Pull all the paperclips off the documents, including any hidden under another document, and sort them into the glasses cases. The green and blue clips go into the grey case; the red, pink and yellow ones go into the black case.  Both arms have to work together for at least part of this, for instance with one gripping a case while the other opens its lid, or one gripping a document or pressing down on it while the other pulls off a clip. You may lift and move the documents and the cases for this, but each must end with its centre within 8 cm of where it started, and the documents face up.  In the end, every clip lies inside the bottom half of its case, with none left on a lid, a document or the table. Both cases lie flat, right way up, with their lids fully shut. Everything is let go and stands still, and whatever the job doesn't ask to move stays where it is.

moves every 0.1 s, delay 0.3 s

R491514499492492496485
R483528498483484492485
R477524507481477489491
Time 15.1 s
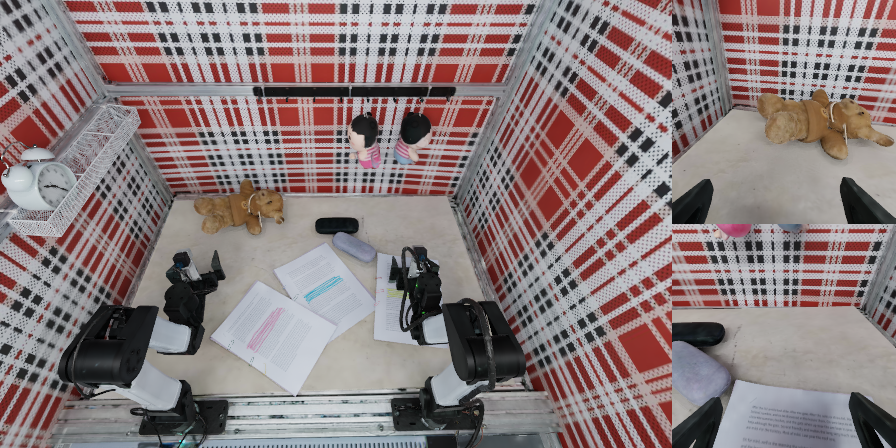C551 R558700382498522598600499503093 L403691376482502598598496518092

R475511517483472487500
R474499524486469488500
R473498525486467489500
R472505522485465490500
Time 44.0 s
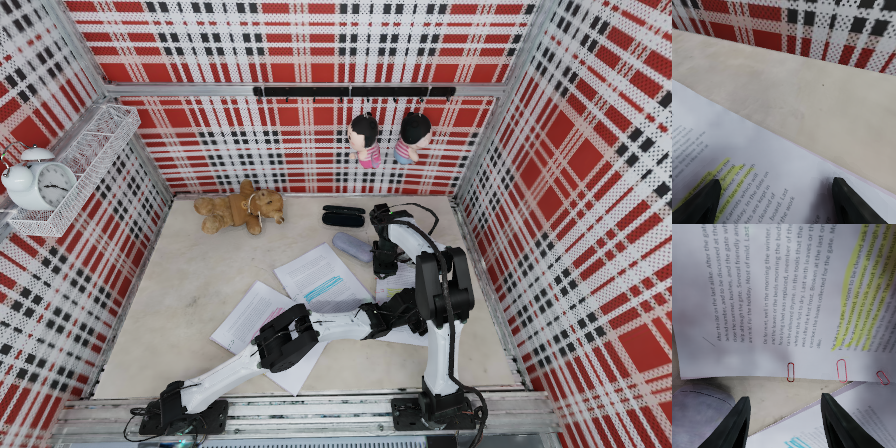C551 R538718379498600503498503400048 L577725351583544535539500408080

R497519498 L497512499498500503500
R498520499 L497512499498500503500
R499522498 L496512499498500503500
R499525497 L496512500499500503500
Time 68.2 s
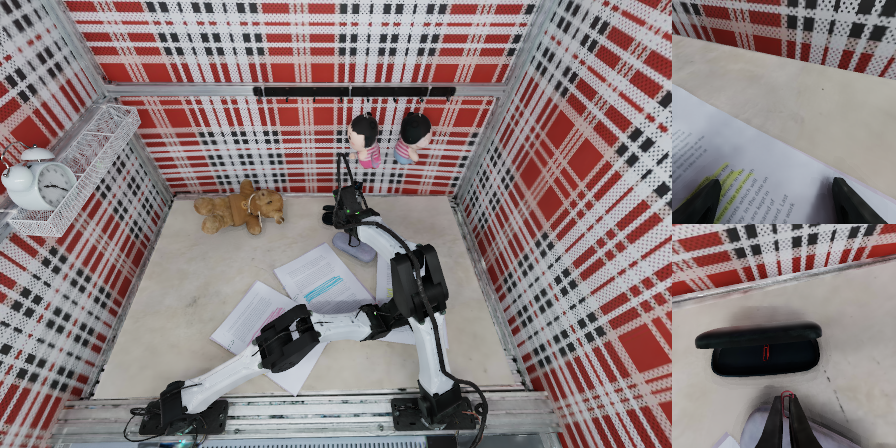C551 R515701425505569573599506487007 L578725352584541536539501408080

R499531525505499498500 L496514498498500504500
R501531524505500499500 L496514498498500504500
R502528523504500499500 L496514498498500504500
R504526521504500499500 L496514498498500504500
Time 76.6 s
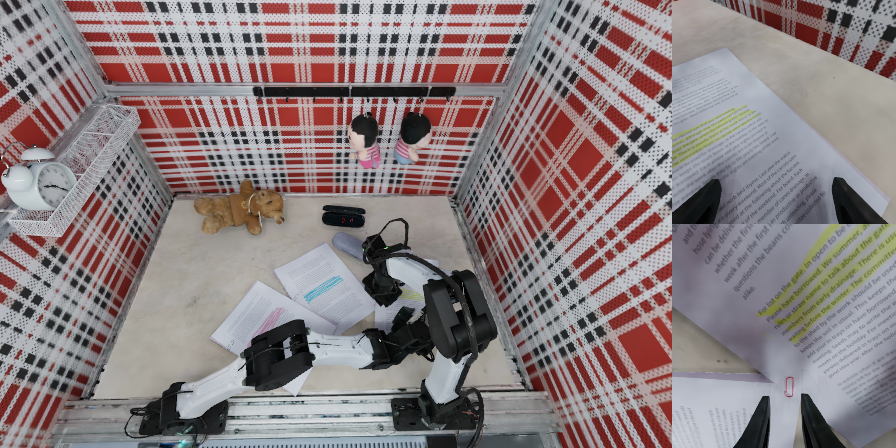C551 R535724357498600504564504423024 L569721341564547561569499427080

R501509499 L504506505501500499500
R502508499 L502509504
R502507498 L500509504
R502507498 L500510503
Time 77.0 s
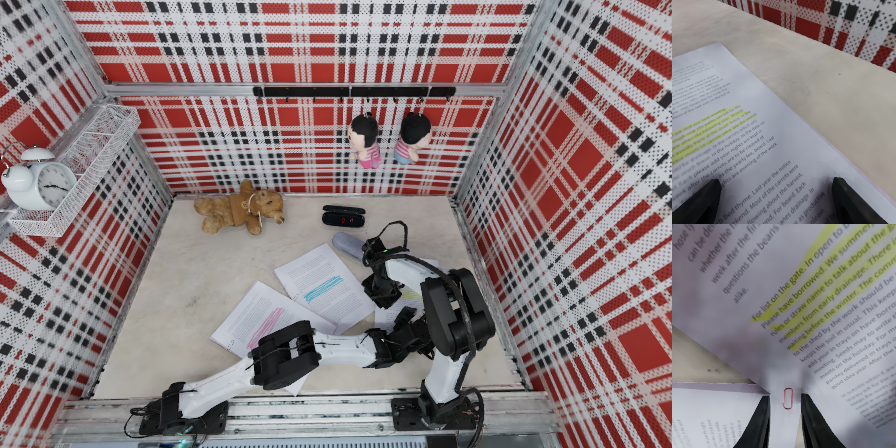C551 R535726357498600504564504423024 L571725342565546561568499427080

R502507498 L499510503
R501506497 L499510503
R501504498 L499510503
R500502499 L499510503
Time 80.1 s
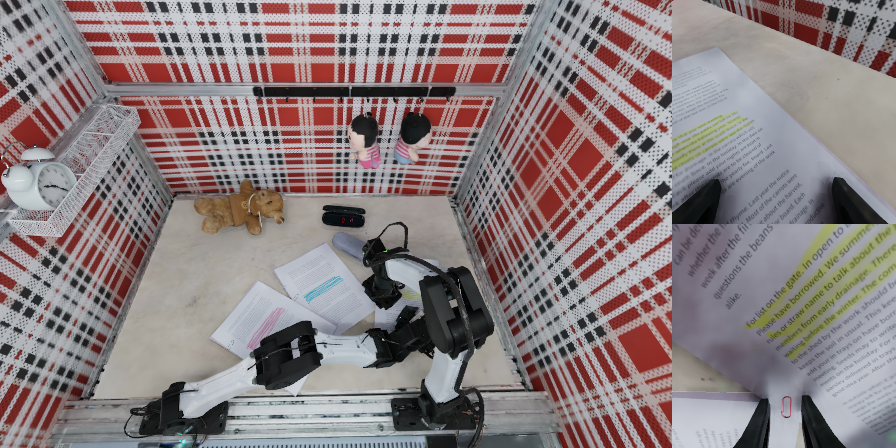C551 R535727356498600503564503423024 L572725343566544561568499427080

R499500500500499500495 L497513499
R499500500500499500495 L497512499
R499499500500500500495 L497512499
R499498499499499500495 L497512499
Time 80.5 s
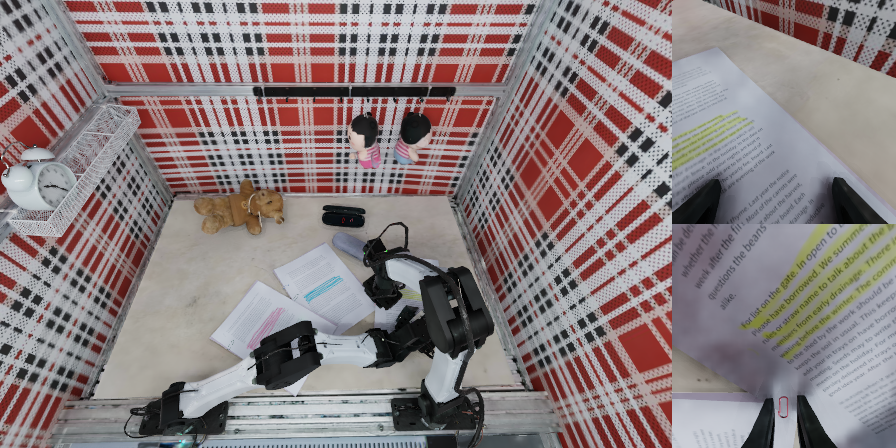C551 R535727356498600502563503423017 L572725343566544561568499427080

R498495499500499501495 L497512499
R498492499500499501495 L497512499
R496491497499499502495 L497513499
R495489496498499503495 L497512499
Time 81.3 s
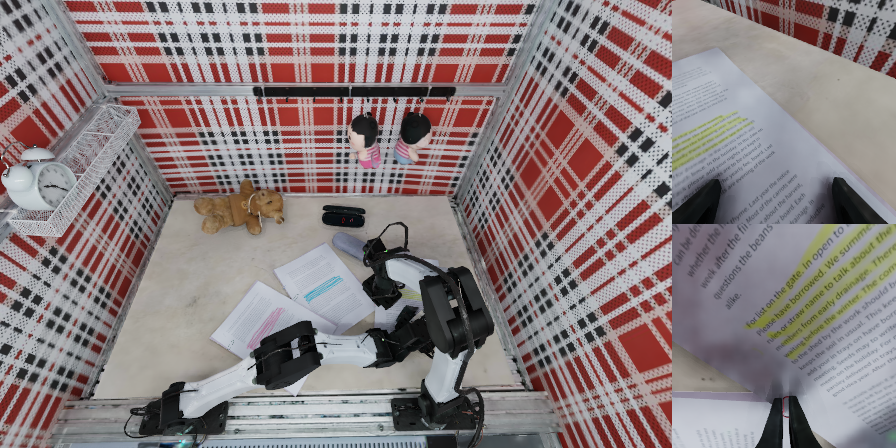C551 R535727356497600503563504423007 L572725343566544561568499427080

R483492489497500504500 L497513499
R480492487497500504500 L497513499
R477493485497499504500 L497512499
R477493484497499504500 L497512499
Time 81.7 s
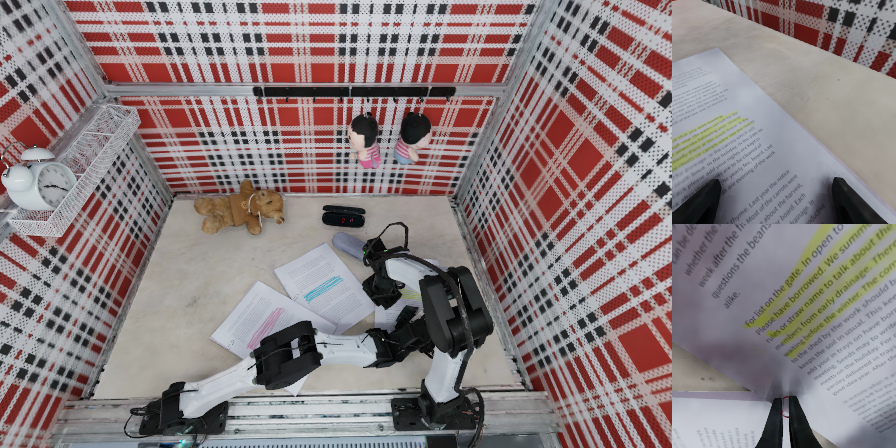C551 R535727356497600502563503422007 L572725343566544561568499427080

R480493484497499504500 L497513498
R482493483497499503500 L497513498
R484490486498499503500 L497513498
R485488487499499503500 L497512498
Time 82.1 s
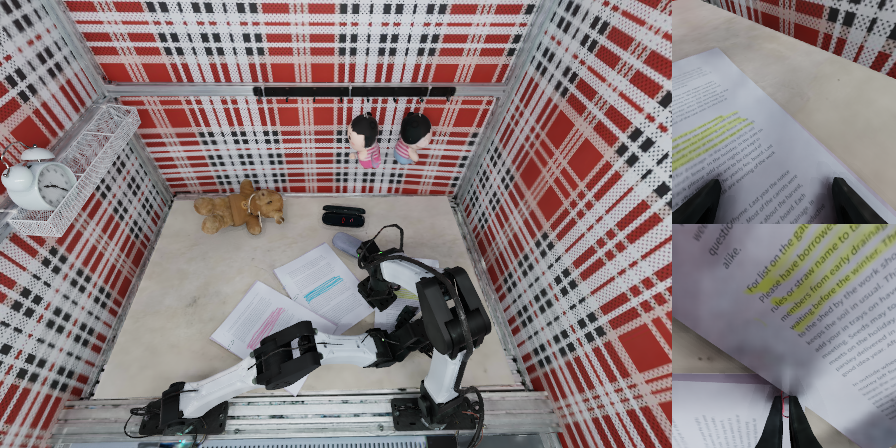C551 R531727354496600501563503422007 L572725343566544561568499427080

R488487489499499503500 L497513498
R490486490 L497513498
R493486492 L497512498
R494486493 L497513498
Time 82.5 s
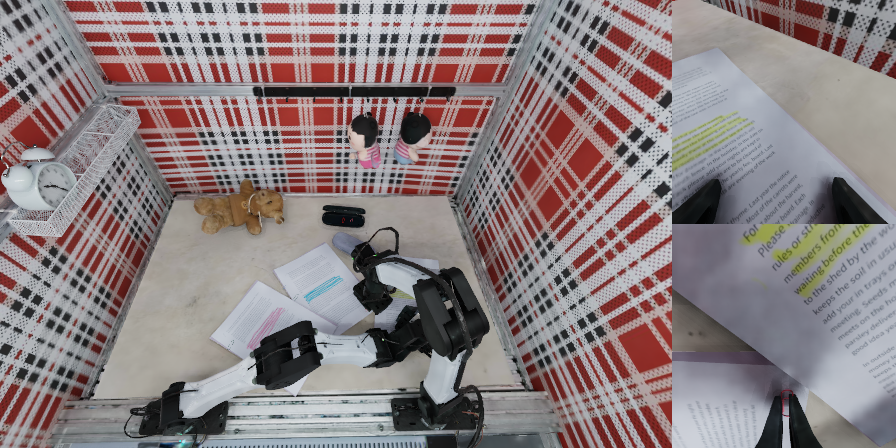C551 R527728352495600499563502423007 L572725343566544561568499427080

R494486494 L497513498
R495486494 L497513498
R495486495 L497513498
R497487497 L496513498
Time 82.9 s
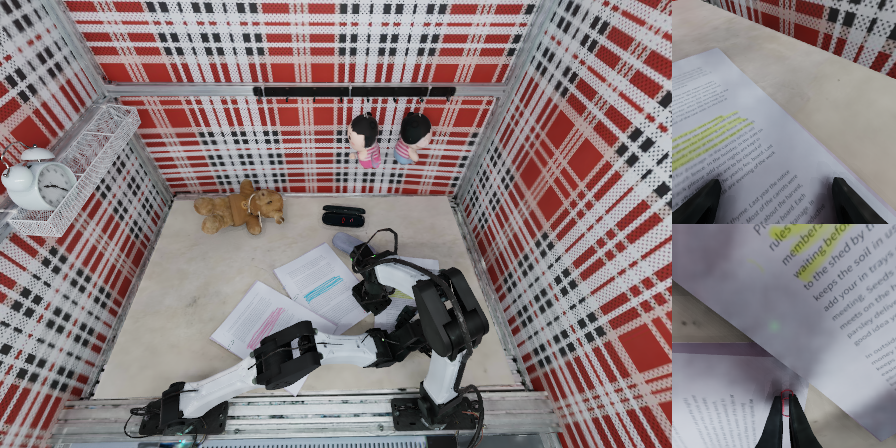C551 R526728351494600498563502423007 L572725343566544561568499427080

R498490501 L497513498
R499494502 L497513498
R499498502 L497513498
R499499503 L497513498
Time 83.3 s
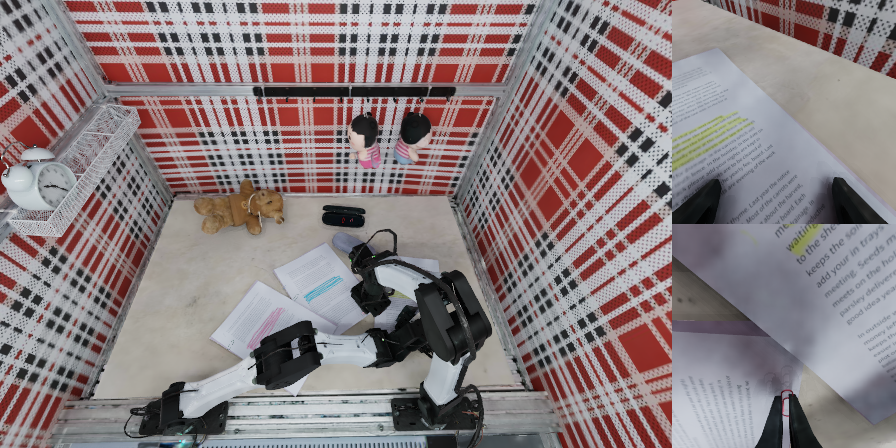C551 R525725349493600497564502423007 L572725343566544561568499427080

R499498504 L497513498
R499498504 L496513498
R499499503 L497513498
R499499503 L497513498
R499499503 L497512498
R499499503 L497513498
R499499503 L497513498
L497513498
L496513498
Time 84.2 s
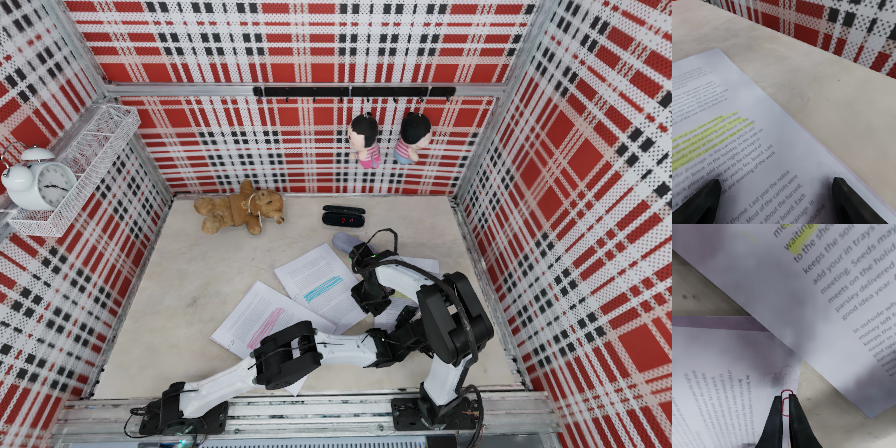C551 R525724349493600498564503423007 L572725343566544561568499427080

L497512498
L497513498
R500501500500500499490 L500501499500499499500
L503489501501499496500
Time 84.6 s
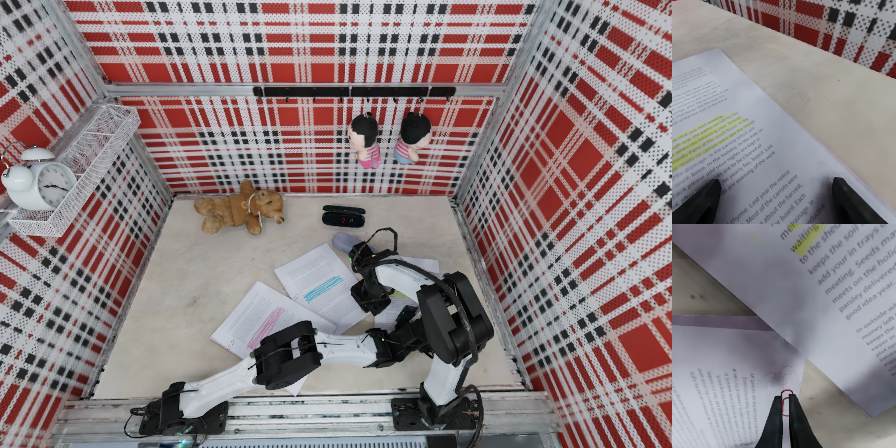C551 R525724349493600498564503423007 L572725343566544561568499427080

L507471502502499493500
L512454503503499489500
R503499498499500499494 L509448501503499489500
R505498495498499498494 L506443498503499488500
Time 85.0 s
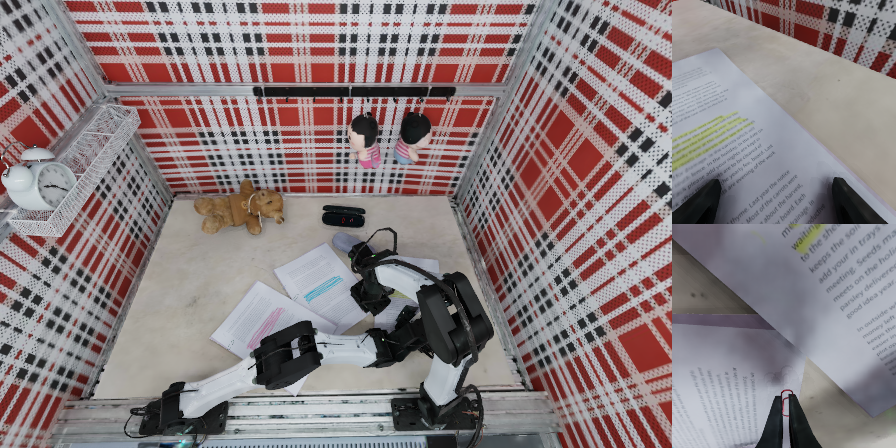C551 R525724349493600498564503423007 L572725343566544561568499427080

R505490501501496497494 L494445485503500492500
R505482508504493496494 L482447473502502497500
R498472531512486495494 L466450465501505503500
R492465550519480495494 L458451462502508508500
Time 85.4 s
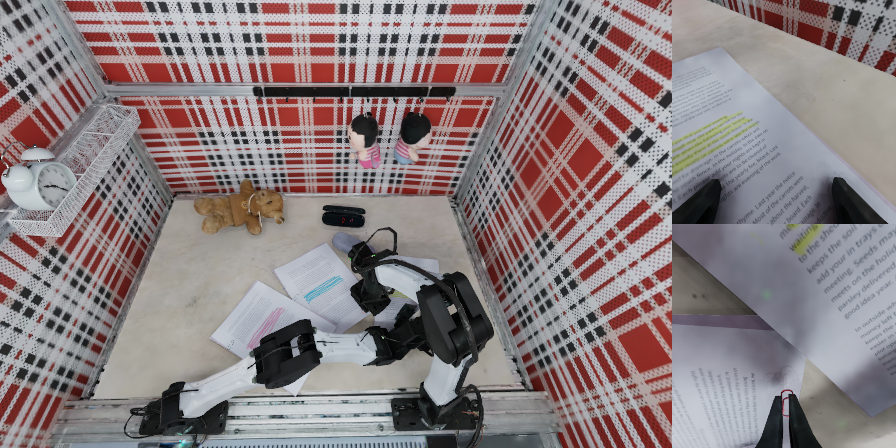C551 R525724349493600498564503423007 L571725344565545561569500427080

R485465569525475492494 L448450469502512511500
R483472578527472489494 L443450477503515513500
R482482583528472485494 L438449488502517512500
R482486586528473482494 L436448498501518510500
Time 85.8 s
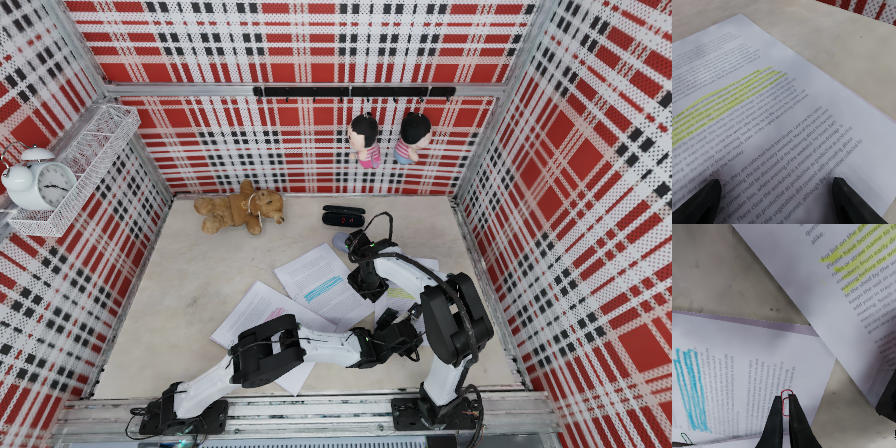C551 R523714361495599513572512432007 L554725338558558558567507426080

R481484589529475480494 L435447505499519505500
R480480592531476479494 L437447506499520502500
R479481591530479479494 L445444505499522496500
R479483590529481478494 L452441505500523491500
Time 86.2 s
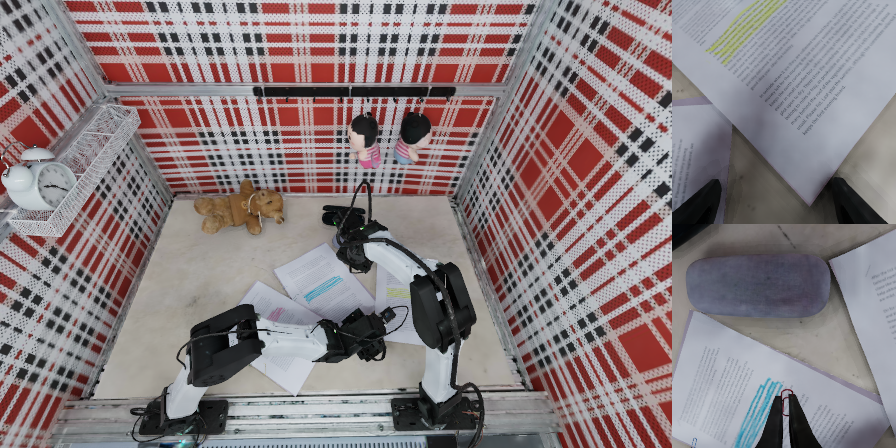C551 R516706385499592539588519456007 L525724335546576546555517418080

R479489584526486481494 L453444505501524486500
R480494576523489483494 L451449504502524484500
R485502558517492488494 L449453506504524481500
R489508543513494492494 L450454509506525478500
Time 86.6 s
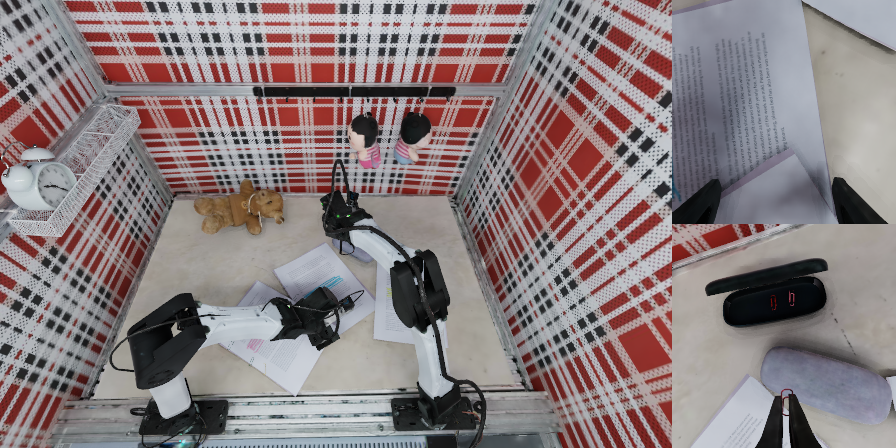C551 R508700412504577563597512479007 L495721337539587530544511411080

R495514529508496495494 L450455514510523476500
R498518523506498497494 L449456517514521474500
R500523522504499498494 L448461521517515475500
R501528521504499499494 L446466526520510477500
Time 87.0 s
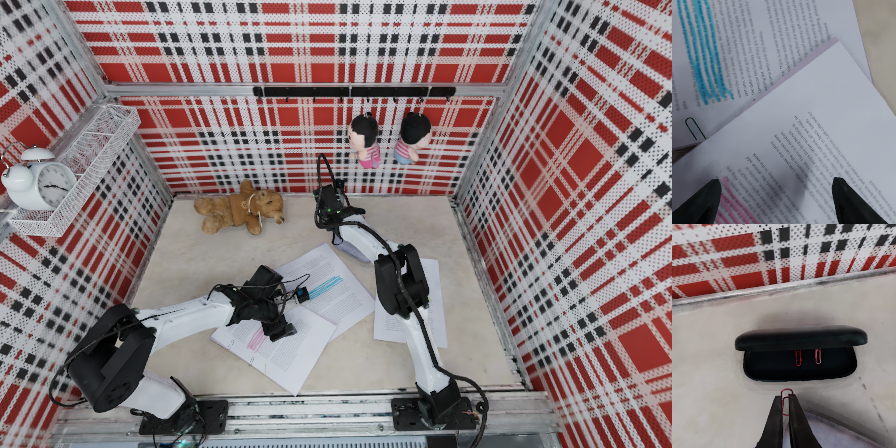C551 R503701428506567574599504489007 L467719339547587515537495407080

R502530521503499499494 L460469527521507482500
R504531520 L473473527521506487500
R506528520 L494473523521509492500
R506525519502500500494 L506470524522509495500
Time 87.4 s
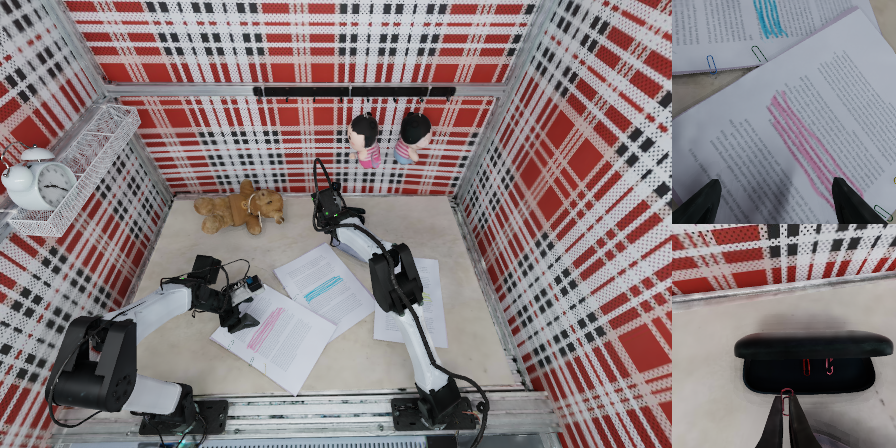C551 R501707431506565575600502491007 L441716344562577515539486409080

R504518517 L510468525523509496500
R502513515503500501494 L510469525522507497500
R501509512503499501494 L509470526521506498500
R502508510 L508471526521505498500
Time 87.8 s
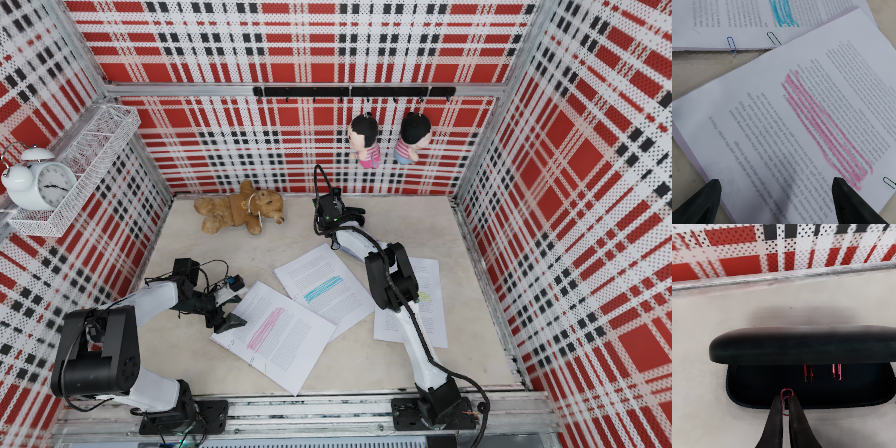C551 R502716434507566575599500490007 L435717343567573514538483409080

R502507509 L507473524520505499500
R502508509 L505479518516503499500
R502509508 L503487512510502500500
R503508508 L501496507505501500500
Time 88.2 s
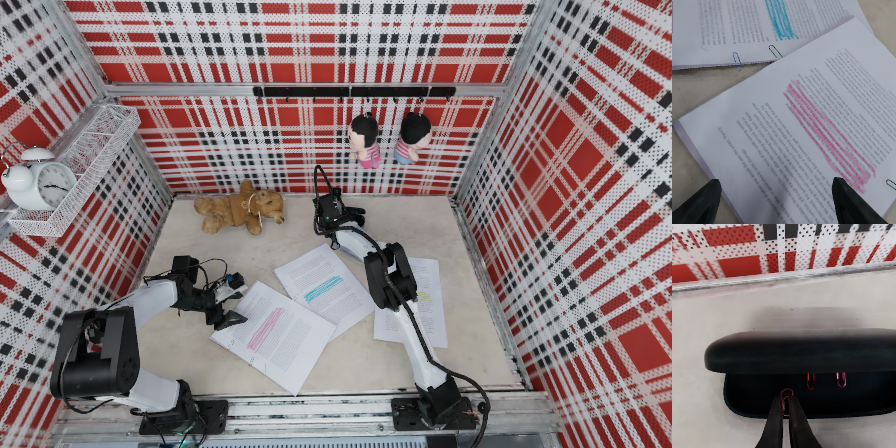C551 R502716435507565575599501490007 L435714346569570518535489407080

R502508507 L500499504
R501506504
R499502502
R498499501
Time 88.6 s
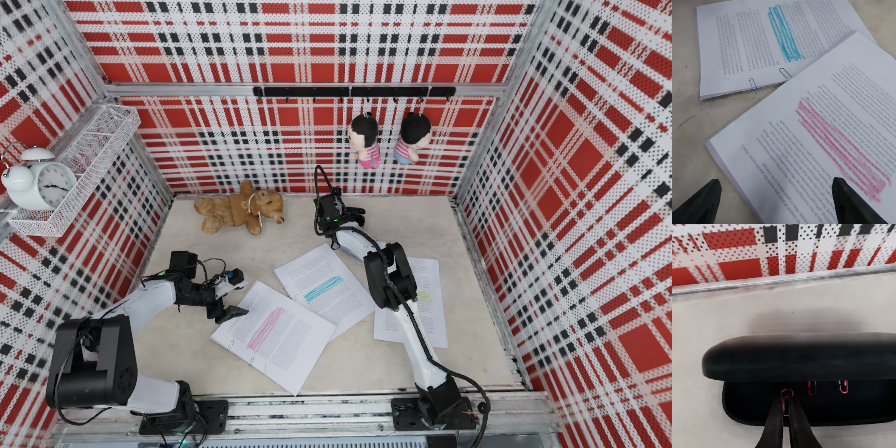C551 R503717437507564576599501490007 L437709349570568523532499405080

R498498500 L500502499
L500502499
L500502499
L499502499
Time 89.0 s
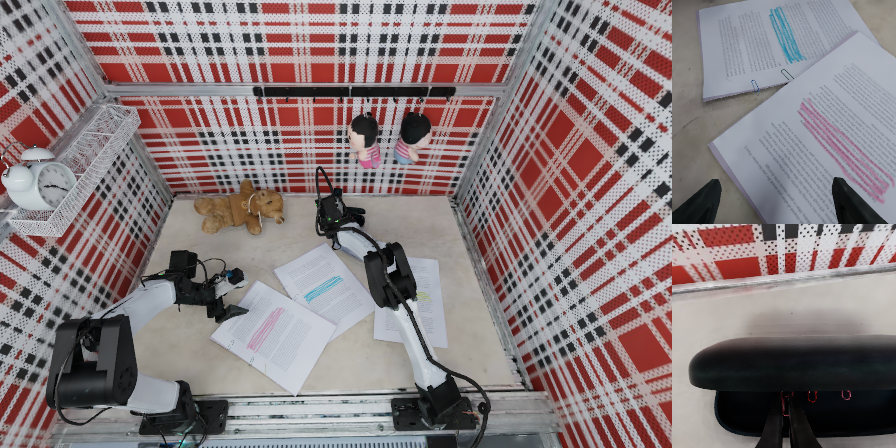C551 R503719437506564576600502491007 L437709350570567524532500405080

hold
L499502499
hold
R500499500500501500519 L501502509502497500500
R501499500500501500519 L503502518505495500500
R501498500500501500515 L513512520505496500500
R501498500 L521522516503497500500
R501495500501501500500 L525534508499498501500
R500492500 L524538504498498502500
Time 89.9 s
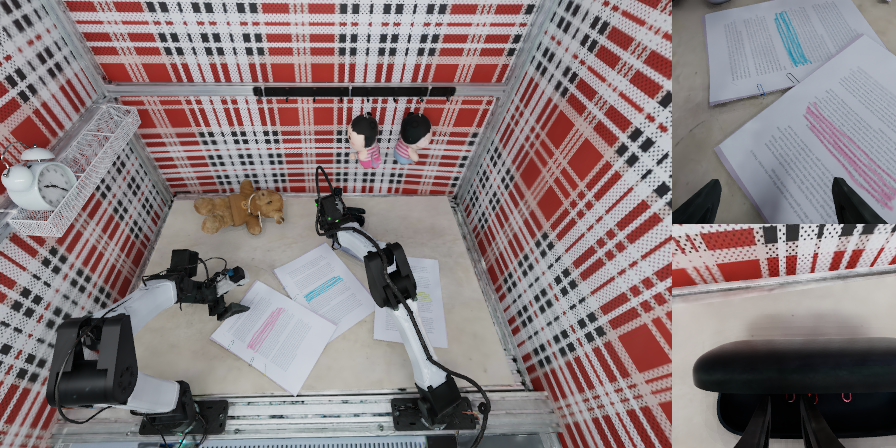C551 R503718438506564577600502491024 L438709353570566527533503406080

R501489495 L516532505499498502500
R503485491 L509527506501497502500
R504478485500502499500 L501522505501497502500
R505470480499502499500 L498522501500497502500
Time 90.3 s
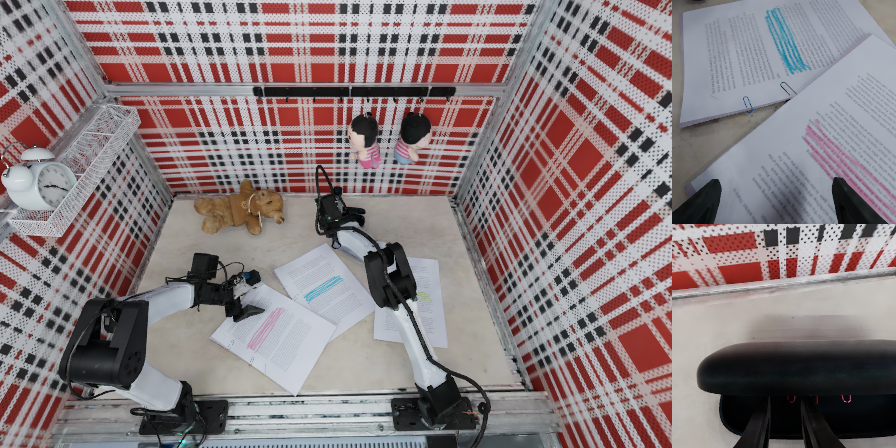C551 R503717438506564577600502491024 L447718353572566523530500405080

R501455478 L496520498499497502500
R498447476501501501500 L495517496499497503500
R495446472500500502500 L494512497499497503500
R494450469498500504500 L495510498499498503500
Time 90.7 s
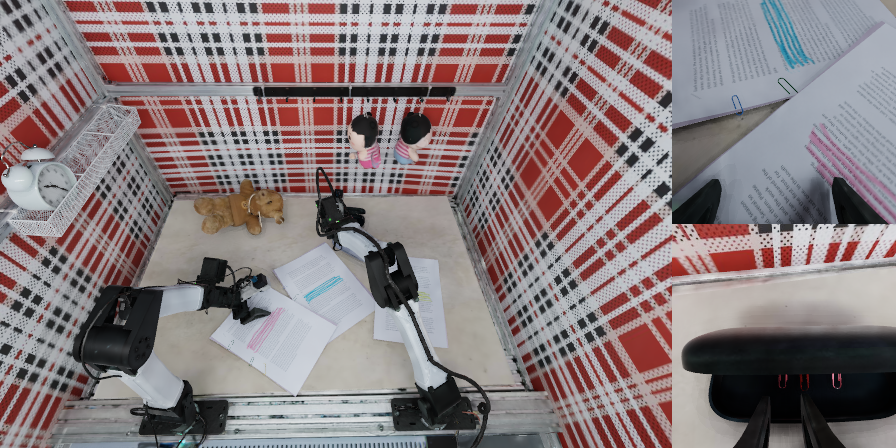C551 R504717435508566575600500490024 L449724354572566522530500405080

R495461452494498504500 L495510497499498503500
R494470436491496505500 L495510497499498503500
R493479414486494506500 L495510497498498503500
R491480404485493507500 L495510496498498503500
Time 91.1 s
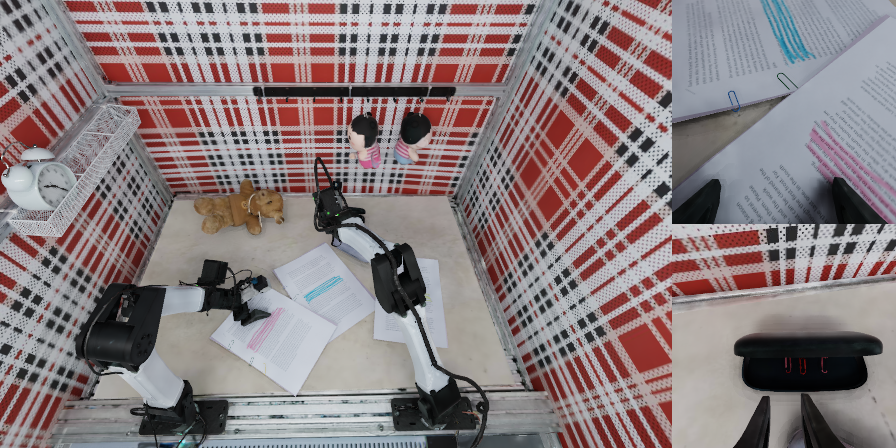C551 R502703429505565576600502491024 L449725354572566523531500405080

R488484399483493508500 L496510496498498503500
R487489398481494508500 L496509496498498503500
R485497399479494507500 L495509496498498503500
R486504397477495505500 L495508496497499503500
